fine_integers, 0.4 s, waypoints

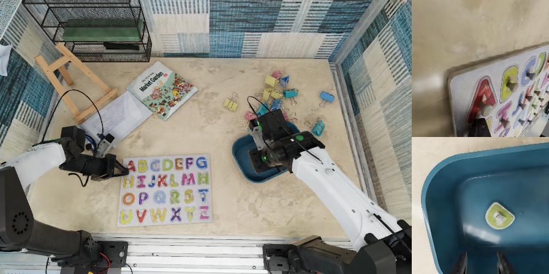R 273 -194 90, 20 13 -97, 35 -93 -5, 28. L 248 243 18, 3 -65 -76, 6 -76 65, 0. Camera 47 -41 791, 40 2 -92, 2 -100 -1
27346,-19372,9039,-29824,-5330,-3354,2786,24808,24317,1807,24351,893,72,0

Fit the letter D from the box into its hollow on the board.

28713,-21158,9259,-30451,-3643,-4553,2824,24252,25152,561,25049,1014,-205,0
